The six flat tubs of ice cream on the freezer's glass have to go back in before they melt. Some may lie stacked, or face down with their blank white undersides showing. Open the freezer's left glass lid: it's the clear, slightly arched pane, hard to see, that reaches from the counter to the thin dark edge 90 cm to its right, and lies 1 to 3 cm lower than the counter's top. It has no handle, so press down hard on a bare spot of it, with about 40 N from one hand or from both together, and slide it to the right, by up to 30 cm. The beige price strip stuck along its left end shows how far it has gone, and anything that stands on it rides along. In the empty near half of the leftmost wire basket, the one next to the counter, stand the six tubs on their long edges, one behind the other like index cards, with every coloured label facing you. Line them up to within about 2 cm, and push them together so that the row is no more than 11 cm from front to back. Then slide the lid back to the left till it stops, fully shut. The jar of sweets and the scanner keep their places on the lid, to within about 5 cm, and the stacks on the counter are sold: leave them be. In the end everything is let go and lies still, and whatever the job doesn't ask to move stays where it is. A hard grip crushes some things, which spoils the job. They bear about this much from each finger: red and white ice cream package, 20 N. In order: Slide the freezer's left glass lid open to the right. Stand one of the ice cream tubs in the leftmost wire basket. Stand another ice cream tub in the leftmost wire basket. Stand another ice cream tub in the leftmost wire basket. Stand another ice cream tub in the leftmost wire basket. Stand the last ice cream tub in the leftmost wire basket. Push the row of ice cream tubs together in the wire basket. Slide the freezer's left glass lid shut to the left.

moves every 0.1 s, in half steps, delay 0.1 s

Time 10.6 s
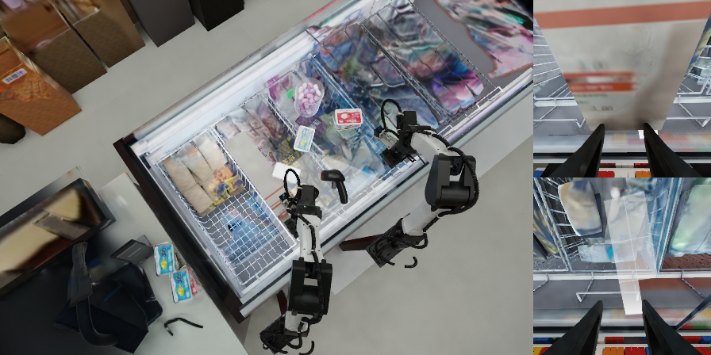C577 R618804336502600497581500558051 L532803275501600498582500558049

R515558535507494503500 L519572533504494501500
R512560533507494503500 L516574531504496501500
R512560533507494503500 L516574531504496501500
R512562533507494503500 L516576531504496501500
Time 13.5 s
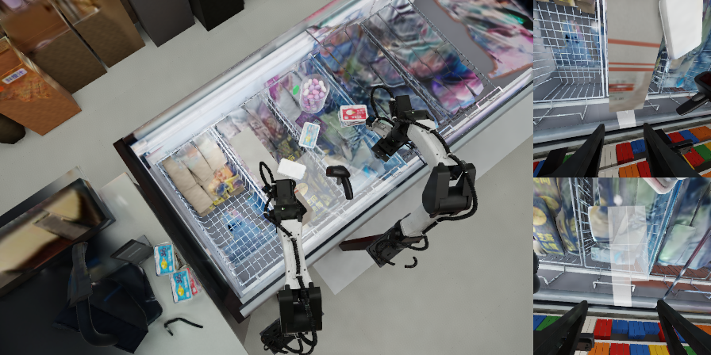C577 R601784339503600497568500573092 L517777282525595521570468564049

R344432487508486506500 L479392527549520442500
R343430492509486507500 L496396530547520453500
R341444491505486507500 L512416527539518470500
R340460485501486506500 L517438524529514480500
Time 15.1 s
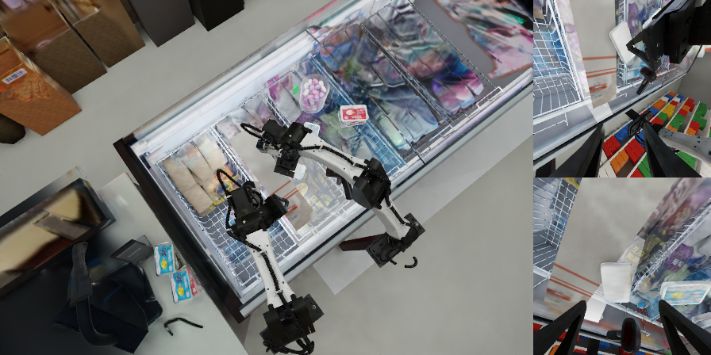C577 R521784329502600502531498595093 L514762286552576538561435546049

R488492506501502506500 L498504499
R488492506501502506500 L498506499
R488494506 L497504500
R490496502 L498504499
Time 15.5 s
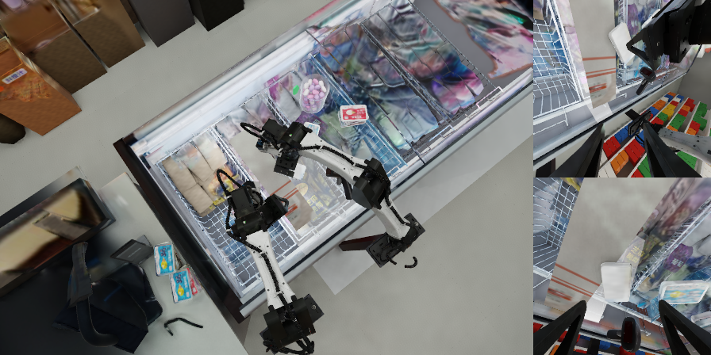C577 R520783330500600503531497595093 L514762286552576538561435546049

R496500499 L500504500
L500504500
L500504500
L500504500
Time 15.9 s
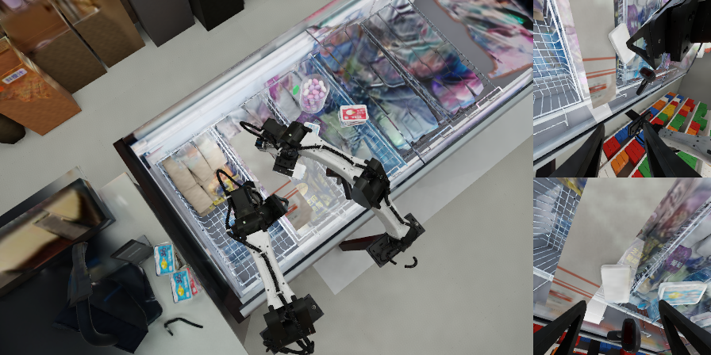C577 R520783330500600503532497595093 L514762286552576539561435546049

L500506497
L500506497
L500504497
L500504497
L500504497
L501504498
hold
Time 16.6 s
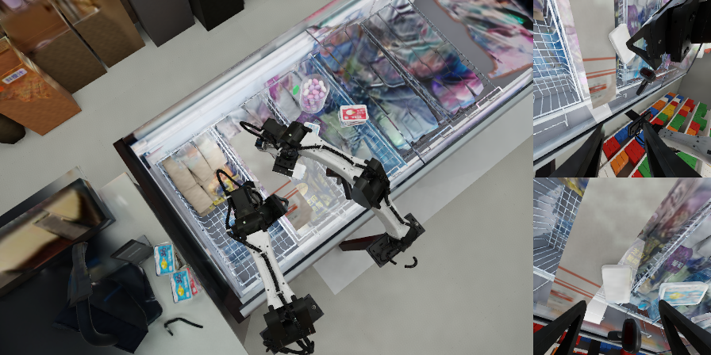C577 R520783330499600502532498595093 L514762286552576538561435546049

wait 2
R501520496500500500493
R501536493500498500493
R497546495
R486538502507496508500
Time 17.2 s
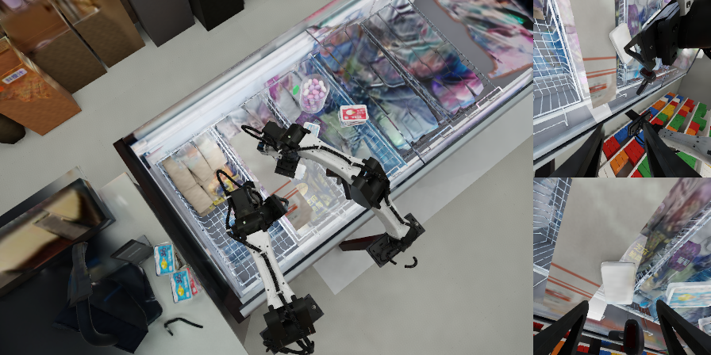C577 R523790327505600499532500595087 L514762286552576538560435546049

R478530508508496512500
R475518508510496513500
R473510509510494513500
R473504509510494513500
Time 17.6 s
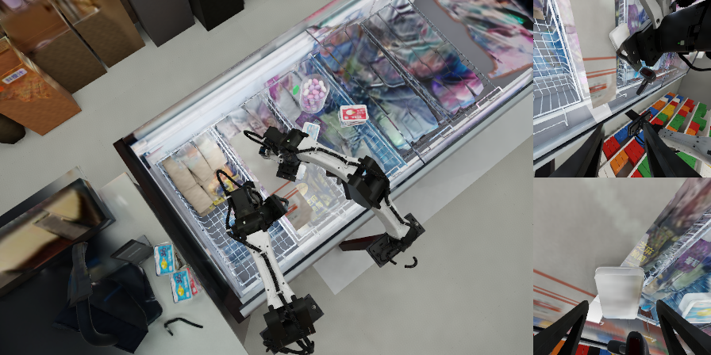C577 R524797326505600499532500595087 L514762286552576538560435546049

R473502509508494512500
R477498510508496512500
R478500508508496509500
R481504508507496508500
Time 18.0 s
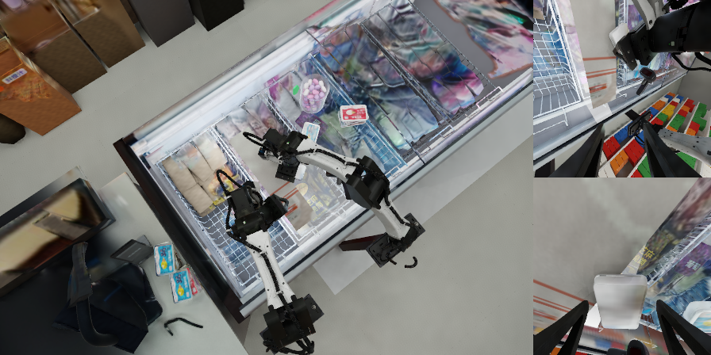C577 R523799327503600500531499595087 L514762286552576538560435546049

R481502508507496508500
R481500508507496508500
R485500506505496507500
R484496507505496507500
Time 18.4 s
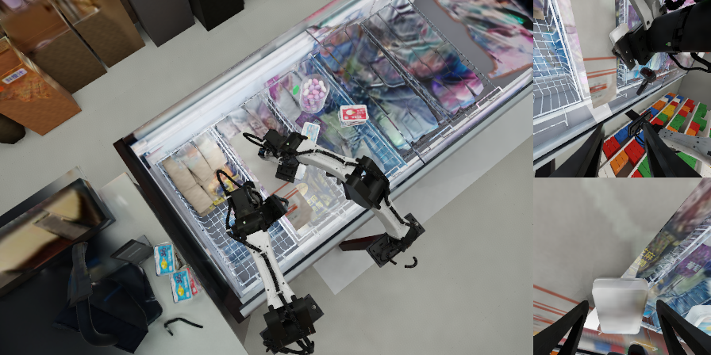C577 R522800327502600500531499595087 L514762286552576538560435547049

R485496506505496507500
R485496506505496507500
R485496506505496507500
R486494504505496504500
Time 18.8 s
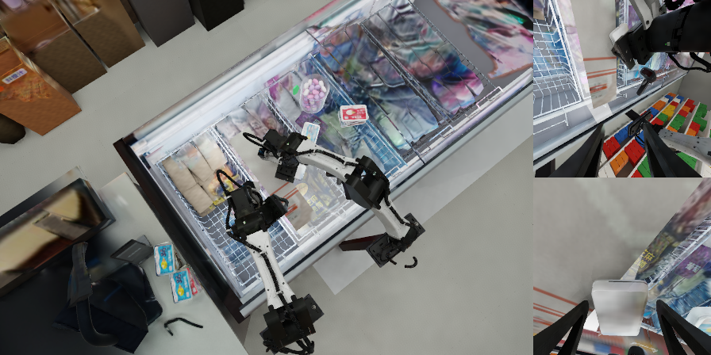C577 R522800327501600501531499595087 L514762286552576538561435547049

R490494502
R493494502
R496494505
R498494506
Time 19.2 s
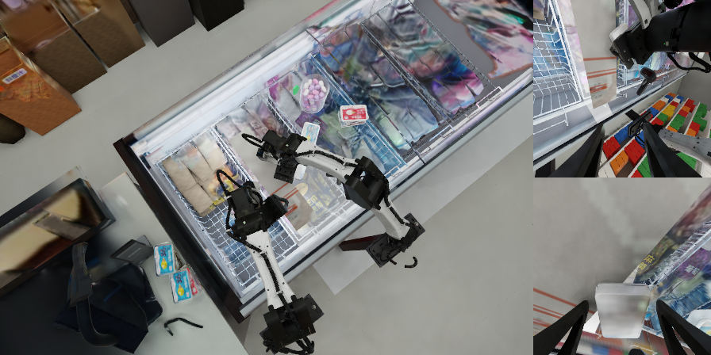C577 R521800327500600502530498595087 L514762286552576538561435547049

R498494506
R498494506
R498494506
R498496506
R498494503
R498496503
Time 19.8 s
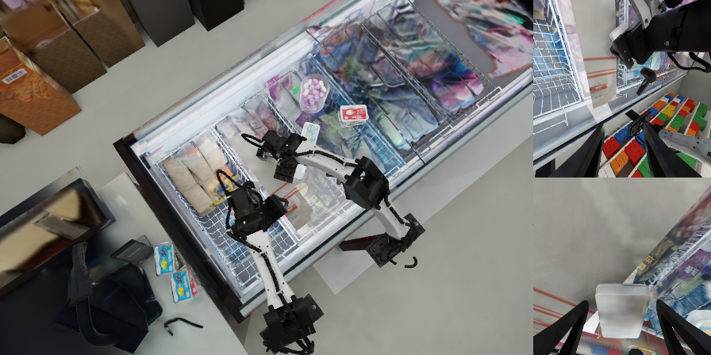C577 R520800327500600502529498596087 L514762286552576538561435547049

hold
hold
hold
hold
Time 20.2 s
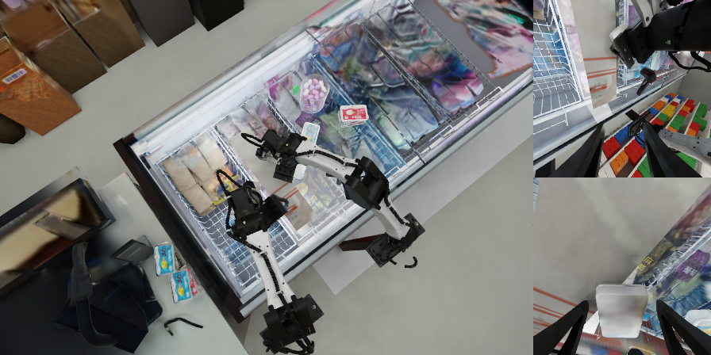C577 R520799327499600502529498596087 L514762286552576538561435547049

hold
R503500500500500500478
R501500498500500500478
R501500498500500500489 L500500500500500500522
L500500500500500500522
